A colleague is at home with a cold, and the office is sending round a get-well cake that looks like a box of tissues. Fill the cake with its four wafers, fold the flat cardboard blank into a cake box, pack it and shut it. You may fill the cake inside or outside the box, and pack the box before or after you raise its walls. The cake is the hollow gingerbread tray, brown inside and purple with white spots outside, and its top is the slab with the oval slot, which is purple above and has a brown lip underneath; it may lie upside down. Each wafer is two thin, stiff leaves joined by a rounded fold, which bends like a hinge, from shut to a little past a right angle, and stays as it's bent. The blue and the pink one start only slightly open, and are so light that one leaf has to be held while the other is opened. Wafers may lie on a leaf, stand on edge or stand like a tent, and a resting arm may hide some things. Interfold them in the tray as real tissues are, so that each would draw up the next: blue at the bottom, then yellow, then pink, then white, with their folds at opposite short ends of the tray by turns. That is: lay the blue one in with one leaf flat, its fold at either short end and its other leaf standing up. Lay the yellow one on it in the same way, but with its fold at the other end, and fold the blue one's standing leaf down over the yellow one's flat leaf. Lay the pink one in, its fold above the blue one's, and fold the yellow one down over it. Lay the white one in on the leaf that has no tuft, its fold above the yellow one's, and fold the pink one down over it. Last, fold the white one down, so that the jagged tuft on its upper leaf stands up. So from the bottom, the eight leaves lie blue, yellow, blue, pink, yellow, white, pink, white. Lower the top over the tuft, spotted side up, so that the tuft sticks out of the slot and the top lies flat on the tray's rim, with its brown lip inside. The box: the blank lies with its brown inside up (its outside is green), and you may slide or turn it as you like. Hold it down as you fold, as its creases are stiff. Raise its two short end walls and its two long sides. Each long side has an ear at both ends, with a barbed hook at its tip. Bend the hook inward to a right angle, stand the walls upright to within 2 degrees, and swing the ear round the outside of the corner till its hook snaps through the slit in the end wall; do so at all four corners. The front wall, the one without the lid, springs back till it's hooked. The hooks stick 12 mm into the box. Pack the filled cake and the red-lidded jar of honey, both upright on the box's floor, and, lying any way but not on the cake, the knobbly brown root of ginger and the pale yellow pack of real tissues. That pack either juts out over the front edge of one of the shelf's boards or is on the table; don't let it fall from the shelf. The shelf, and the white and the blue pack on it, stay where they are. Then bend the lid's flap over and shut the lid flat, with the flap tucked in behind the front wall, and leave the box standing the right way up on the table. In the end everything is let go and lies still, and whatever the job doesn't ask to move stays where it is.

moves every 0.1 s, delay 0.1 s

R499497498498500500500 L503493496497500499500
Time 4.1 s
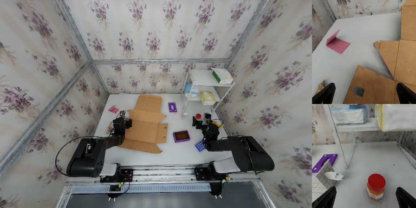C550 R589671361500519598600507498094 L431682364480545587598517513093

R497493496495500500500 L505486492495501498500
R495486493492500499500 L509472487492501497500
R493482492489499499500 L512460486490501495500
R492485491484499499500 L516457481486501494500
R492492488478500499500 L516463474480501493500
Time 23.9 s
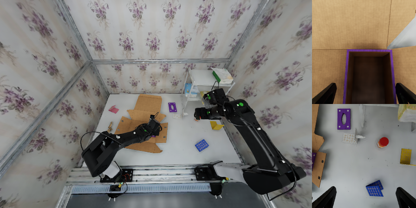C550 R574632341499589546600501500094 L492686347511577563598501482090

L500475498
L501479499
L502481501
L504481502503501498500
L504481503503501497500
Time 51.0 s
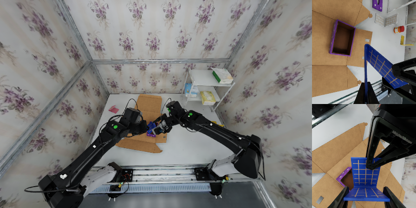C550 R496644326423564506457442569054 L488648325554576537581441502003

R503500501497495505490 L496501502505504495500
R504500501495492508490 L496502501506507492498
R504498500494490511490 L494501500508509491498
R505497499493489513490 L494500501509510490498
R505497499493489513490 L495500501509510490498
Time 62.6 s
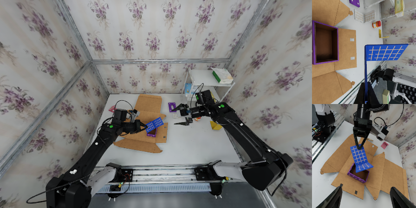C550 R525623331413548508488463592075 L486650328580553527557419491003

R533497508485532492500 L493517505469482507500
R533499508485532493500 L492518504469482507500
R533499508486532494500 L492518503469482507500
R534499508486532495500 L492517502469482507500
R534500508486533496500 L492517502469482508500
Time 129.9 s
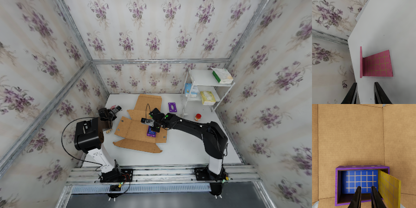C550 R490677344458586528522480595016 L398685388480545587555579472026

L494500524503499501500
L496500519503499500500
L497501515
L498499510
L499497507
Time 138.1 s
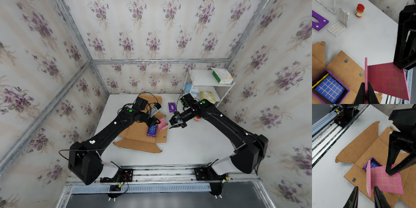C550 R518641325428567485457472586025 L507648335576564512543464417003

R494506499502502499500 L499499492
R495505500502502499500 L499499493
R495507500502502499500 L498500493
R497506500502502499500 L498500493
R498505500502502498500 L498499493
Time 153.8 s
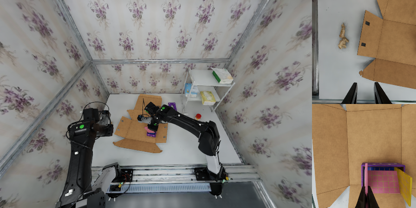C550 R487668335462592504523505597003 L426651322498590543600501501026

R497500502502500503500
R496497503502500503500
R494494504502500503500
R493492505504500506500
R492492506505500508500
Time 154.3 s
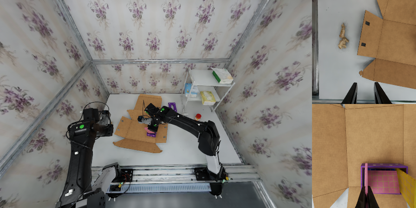C550 R487670335462592504523505597003 L426651322498590543600501501026

R493492505505500509500
R493486505506500511500
R493481505507500512500
R493482504507499512500
R493482504506499512500
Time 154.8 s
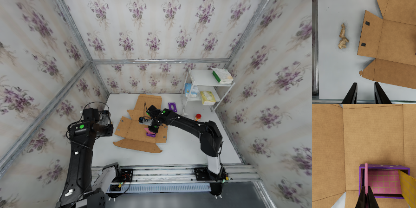C550 R487673335458590507523503597003 L426651322498590543600501501026

R493483504506499512500
R493483504506499512500
R493484504507499512500
R494485504507499512500
R494486503507499512500
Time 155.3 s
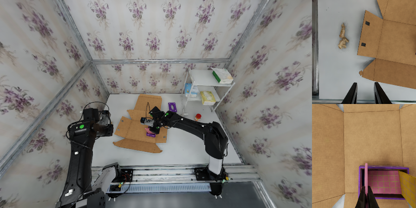C550 R488674335452587510523502597003 L426651322498590543600501501026

R494487503507498512500
R495488503507498512500
R495489503507498513500
R496491502507499513500
R496492502507499512500
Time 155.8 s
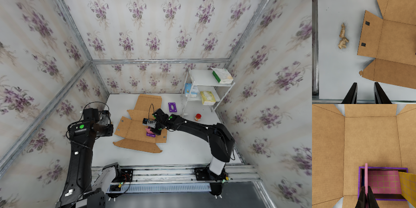C550 R489674335444582513522499598003 L426651322498590543600501501026

R496493502507499512500
R497494502507499512500
R498494501507499512500
R499494500506499511500
R501494499505499511500
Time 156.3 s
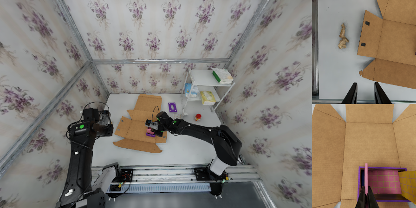C550 R491675334434573518522495598003 L426651322498590543600501501026

R500493500504499508500
R499494498502499505500
R500496497
R501498495500500502500
R502500494499500501500
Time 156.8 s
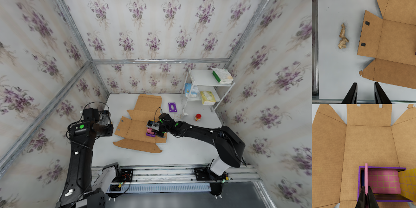C550 R492675334430569519522494597003 L426651322498590543600501501026

R502501494
R502501494
R502501494
R502501494
R502500494
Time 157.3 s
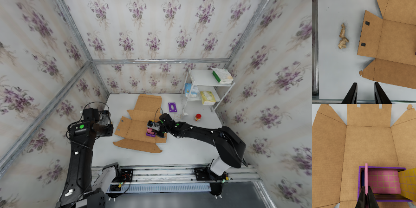C550 R492675334430569520522494597003 L426651322498590543600501501026

R502500495
R502501496
R502501496
R502501496
R502500496
R502500496
R501501496
R501501496
R502500497
R502500497
R502501497
R501501496
R502501496498500499514
R502501497498500499514
R501499498498500500510
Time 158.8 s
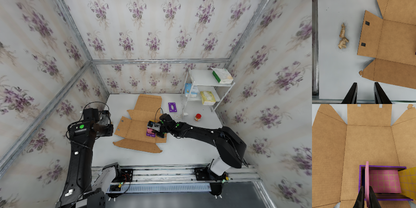C550 R493677332431570519522495598016 L426651322498590543600501501026

R498495500
R496493500
R496493500
R496493500
R496493501
R502478499
R508463497500500503500
R515450496496506505500
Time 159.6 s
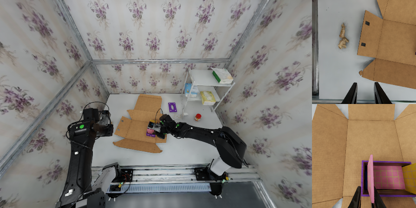C550 R495677331433572517522497598016 L426651322498590543600501501026

R518440497492511509500
R516445499488515510500
R513454499484517510500
R509464501482518510500
R508468502480519509500
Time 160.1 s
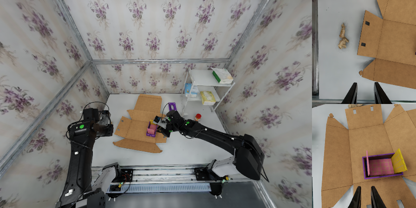C550 R503662330431570519538513592016 L426651322498590543600501501026

R505468506481519510500
R502466509481519510500
R499466511482519510500
R498468513481519509500
R495472515481519509500
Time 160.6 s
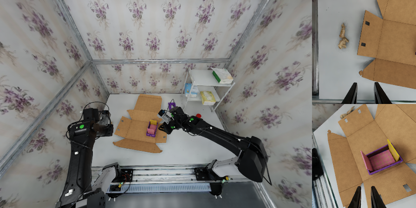C550 R506655332431570519557537573016 L426651322498590543600501501026

R494478518480519507500
R491487521479519506500
R490491524478518505500
R489493526478518505500
R488493528479518505500
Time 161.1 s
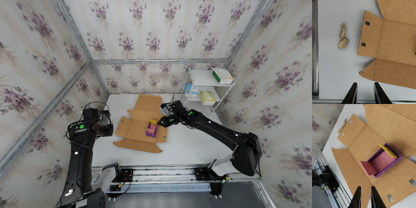C550 R504652338432571518568554549016 L426651322498590543600501501026

R486497530479518504500
R485501531479518503500
R484506534479518503500
R485511535479518502500
R485515535479518502500
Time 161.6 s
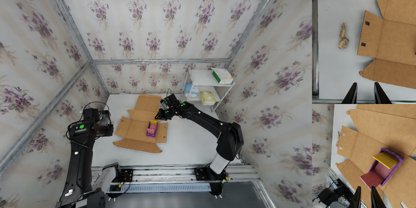C550 R499656351434574513575564513016 L426651322498590543600501501026

R485519535480518502500
R487526529482515501500
R488532524485513501500
R490532510491509501500
R491528500496505502500
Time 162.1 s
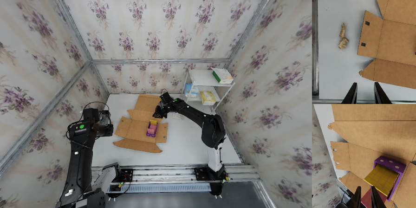C550 R496668360438578508576563485016 L426651322498590543600501501026

R489517489501502504500
R487508484503501504500
R482498480506500505500
R480488481508500506500
R482490486509501507500
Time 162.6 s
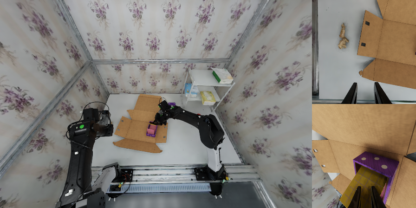C550 R496682351440580502578559477016 L426651322498590543600501501026

R484497489508501506500
R487504495508502505500
R488505498507502505500
R488502503508501505500
R488499506508501505500
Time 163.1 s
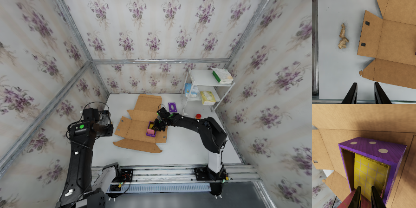C550 R493689343439579504576561478016 L426651322498590543600501501026

R490499506507501504500
R491500505506501503500
R493499505505501502500
R495499504504501501500
R496499504503501501500
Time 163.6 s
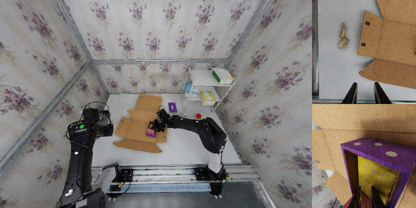C550 R491689343436576506574564480016 L426651322498590543600501501026

R496499503503501500500
R497489505503500500500
R498478508503500500500
R499469509503500500500
R498460511504500501500
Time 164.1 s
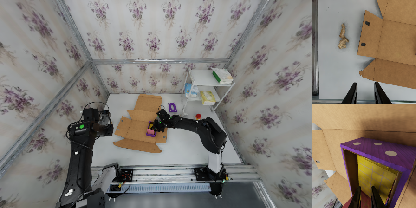C550 R492689343437577506575563479016 L426651322498590543600501501026

R496458511505500502500
R497459512506500502500
R498466511506500502500
R499472510506500501500
R499477510506499501500
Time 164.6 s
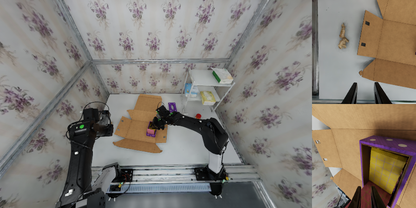C550 R491681344437578505575562478016 L426651322498590543600501501026

R498478510506499502500
R497478511507499503500
R497480511507500503500
R496480511507500503500
R496479511507500503500
R496479511507500503500
R496479510507499503500
R496479511507499503500
R496479511507500503500
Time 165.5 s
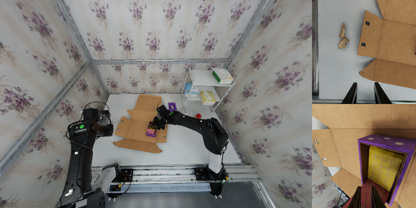C550 R492681344438579504576561478016 L426651322498590543600501501026

R495479511507500504500
R495479511507500504500
R495479511507500504500
R500500500500500500500
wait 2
R499497502
R498496503
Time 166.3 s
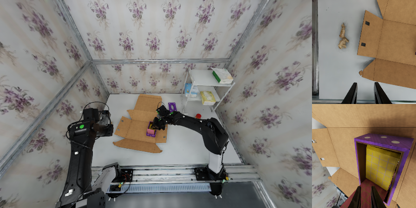C550 R493682343439579503577560477016 L426651322498590543600501501026

R498496502
R498480502501500501509
R499464502501500501509
R511451507506501497505
R523441512512502494500
R541454517517503489500
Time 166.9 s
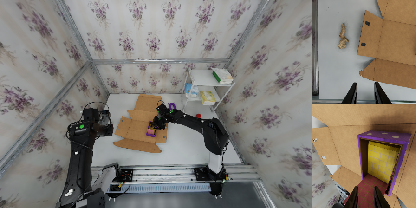C550 R494676343441581503578558476025 L426651322498590543600501501026

R552472521521504484500
R558490523522504480500
R561501522521504477500
R561503523522503477500
R561498525523503477500
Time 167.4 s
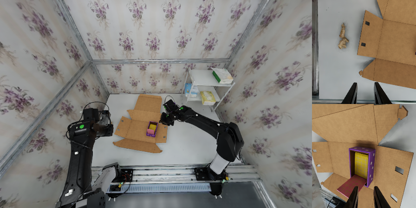C550 R512669348457588522587547482025 L426651322498590543600501501026

R560494526525503478500
R558490529526503479500
R557489531527503479500
R557488533527503479500
R554487533527503480500
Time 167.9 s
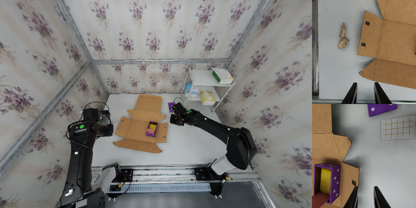C550 R535672353483589542596525486025 L426651322498590543600501501026

R551485532526503481500
R543483530524503483500
R537482529523502484500
R529481526520502487500
R525481522518502489500
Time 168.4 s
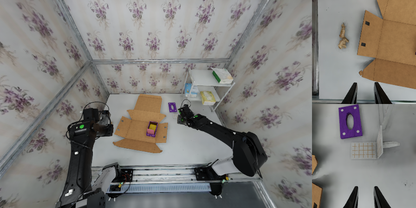C550 R553673358502581559599507487025 L426651322498590543600501501026

R517480520515502493500
R512480517513501495500
R507481514511501497500
R505483512509501498500
R504484510508501498500
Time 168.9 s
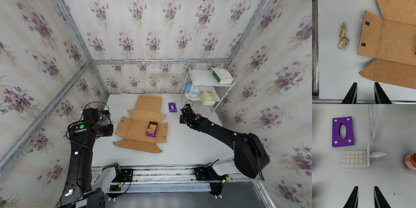C550 R558672361508575566599501488025 L426651322498590543600501501026

R504485510507501498500
R504485509507502499500
R504486508507502499500
R504486508507502499500
R504486508507502499500
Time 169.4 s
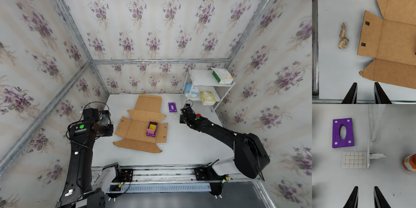C550 R558672362508574567599500488025 L426651322498590543600501501026

R503485509506502499500
R503485509506502499500
R503485509506502499500
R503485509507502499500
R503485509506502499500
R502485508506501500500
R501486508506501500500
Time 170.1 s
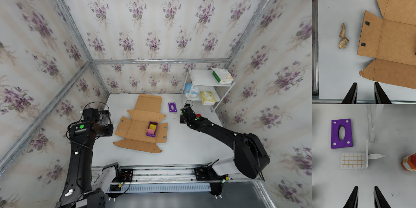C550 R559672362509574567599499487025 L426651322498590543600501501026

R501486508506501500500
R501487508505501500500
R501487507505501500500
R501487507505501500500
R501487507505501500500
R501487507505501500500
R501487507505501500500
R500488507505501500500
R500490506504500501500
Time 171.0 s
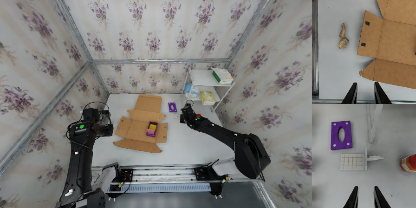C550 R559671362510572568599499487025 L426651322498590543600501501026

R499492505503500501500
R499494504
R498496503
R498496503
R498496503
R498496503
R498496503
R498497502
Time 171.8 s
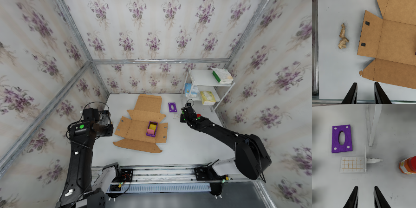C550 R559669363510571570599500486025 L426651322498590543600501501026

R499498501
hold
R500499500
R501497499499500499500
R501496498
R502498497
